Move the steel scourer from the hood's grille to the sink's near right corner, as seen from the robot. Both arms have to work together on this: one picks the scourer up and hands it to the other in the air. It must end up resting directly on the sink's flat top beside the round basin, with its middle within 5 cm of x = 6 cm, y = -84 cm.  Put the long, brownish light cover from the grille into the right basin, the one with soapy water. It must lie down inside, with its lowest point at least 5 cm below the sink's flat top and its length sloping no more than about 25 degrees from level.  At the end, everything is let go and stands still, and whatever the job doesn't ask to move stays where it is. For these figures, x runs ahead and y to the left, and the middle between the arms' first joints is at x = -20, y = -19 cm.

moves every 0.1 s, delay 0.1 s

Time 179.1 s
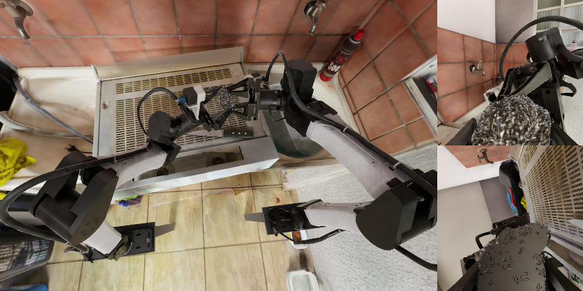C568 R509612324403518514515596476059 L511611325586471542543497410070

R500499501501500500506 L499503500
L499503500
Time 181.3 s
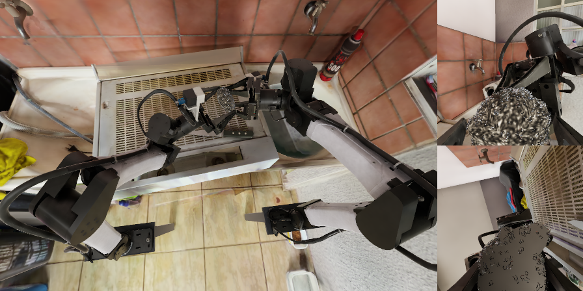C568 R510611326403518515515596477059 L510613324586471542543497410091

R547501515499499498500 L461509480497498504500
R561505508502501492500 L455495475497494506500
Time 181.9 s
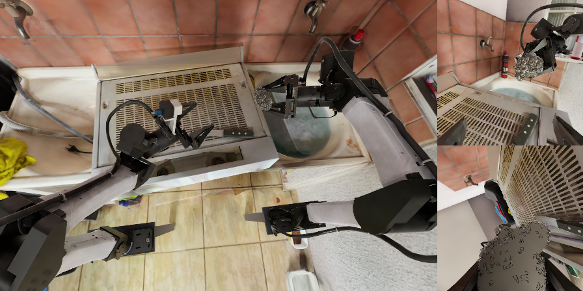C568 R543614327411540522530588462059 L491618313584495554553486416091

R576519498514504472500 L458481478501485515500
R578521496510504471500 L459482482502485515500
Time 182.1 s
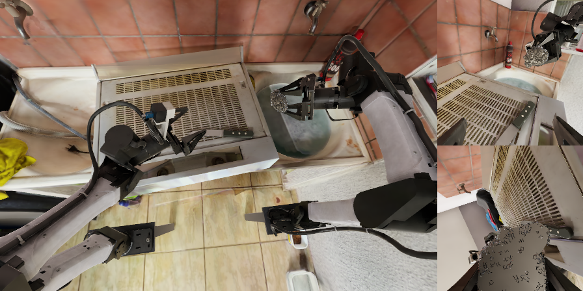C568 R555616326418550529540585465059 L485616308581506558558486420091

R580523494507505470500 L461483485501485515500
R580524493505506470500 L468481491504487512500
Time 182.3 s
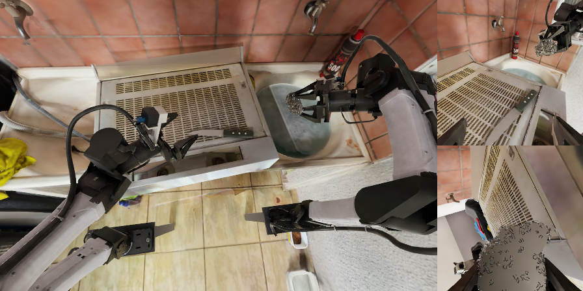C568 R568618326428560535550580466059 L479619303576518562564486425091

R580524491503506470500 L475472496508490508500
R580525489500507471500 L483473500509493505500
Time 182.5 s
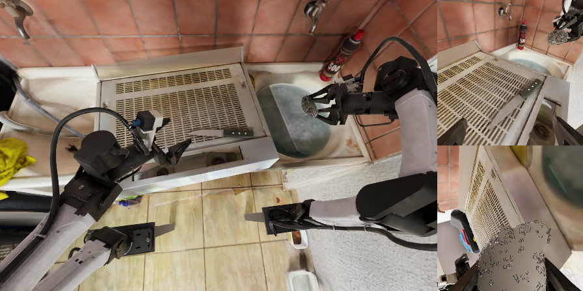C568 R582621326440569541560572466059 L475617302572522565568490428091

R579527487498508471500 L489478502508495503500
R578532485497509472500 L493481503507497502500
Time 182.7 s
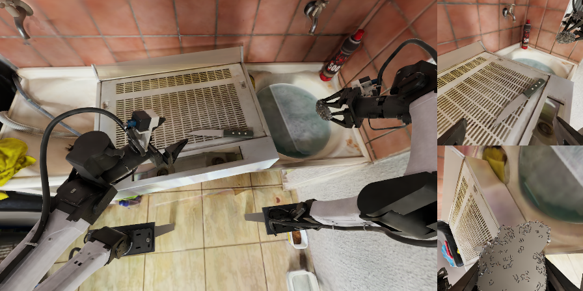C568 R595624324453577544568563463059 L474616302571523567570492429091

R577535486497509472500 L494482502507497501500
R573543482495510474500 L495481502507497501500
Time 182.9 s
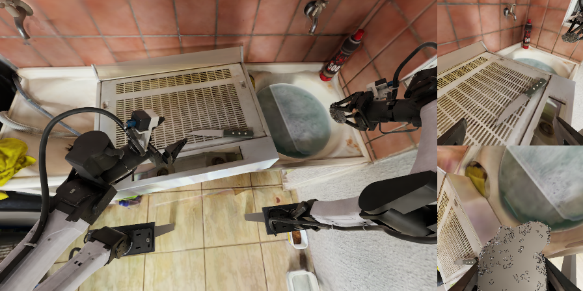C568 R609627324470582549576552460059 L474616302570523567570492429091

R569548479493511475500 L495482502506498501500
R566552478493511476500 L496484501506498500500
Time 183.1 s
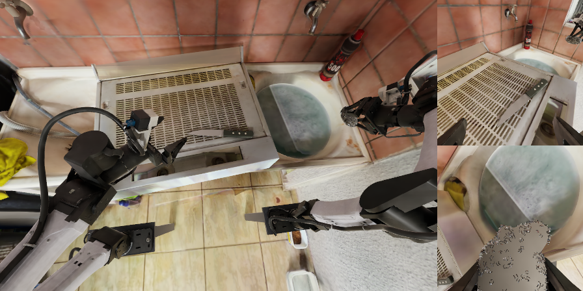C568 R621633324486585551580540456058 L473614302570522569571494430091

R563553476493512476500 L497490500504499500500
R559555475493512477500 L499497500
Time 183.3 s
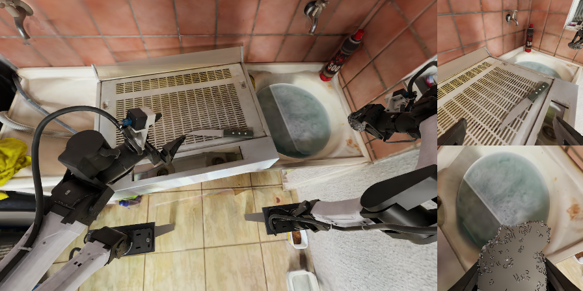C568 R633640323502585553582528451058 L473612302569520570571496430091

R556557474493512478500
R547558476493511483500
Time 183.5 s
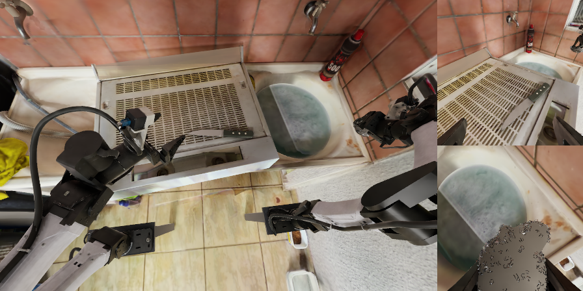C568 R644646322518582554582517446058 L473612302569520570572497430091

R538562478492510488500
R524568482491507495500
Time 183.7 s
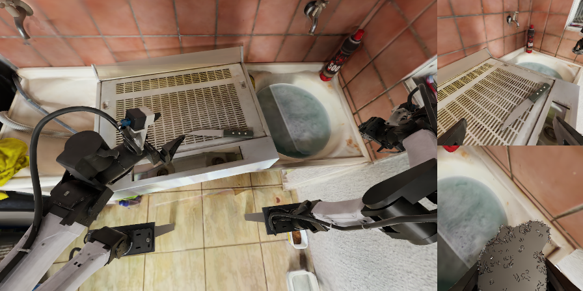C568 R653653321530579553581508442058 L473612302569519570572497430091

R514569485491505499500
R505562487493503502500
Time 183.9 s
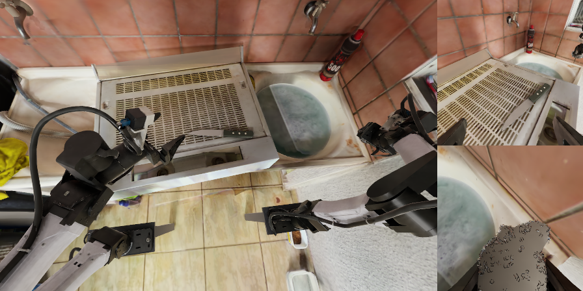C568 R657662321534579550580504440058 L473612302569519570572497430091

R501556488494502504500
R497545488495502504500
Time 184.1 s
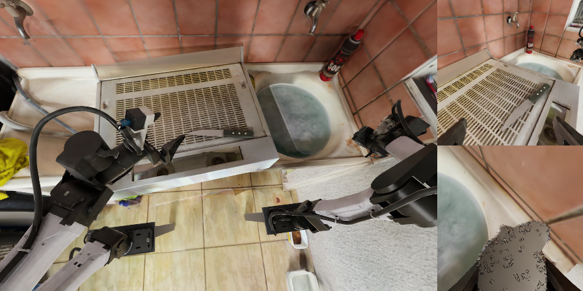C568 R658669321535580549580503440058 L473612302569519570572497430091

R495539488495502504500
R493534487496502504500
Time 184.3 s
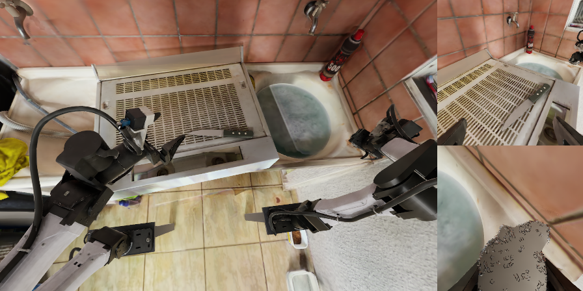C568 R659674321535580549579502439058 L473612302569519570572497430091

R493532487496502504500
R492526486496502505500
